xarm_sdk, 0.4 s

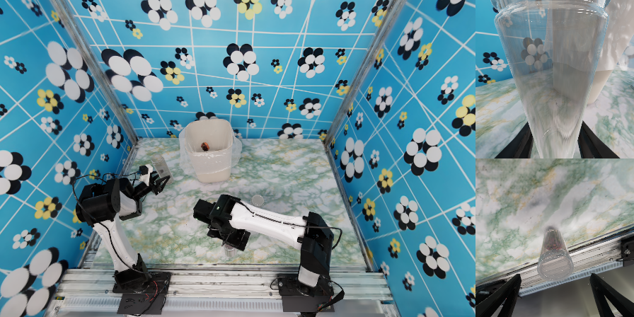R 121 -22 139, -3 -4 -100, -38 -93 5, 92. L 432 305 93, 76 -65 -8, -64 -76 7, 54. Camera -103 -50 899, 62 0 -78, 1 -100 0
right.set_servo_cartesian([121.0, -21.7, 139.2, 177.1, 0.5, -22.1])
right.set_gripper_position(845)
left.set_servo_cartesian([431.6, 304.6, 93.2, 137.2, -83.9, 2.4])
left.set_gripper_position(490)

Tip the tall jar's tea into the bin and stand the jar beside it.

right.set_servo_cartesian([118.8, -21.1, 157.2, 179.4, 0.3, -22.7])
left.set_servo_cartesian([433.5, 307.8, 76.8, 162.1, -86.2, -21.9])
left.set_gripper_position(433)
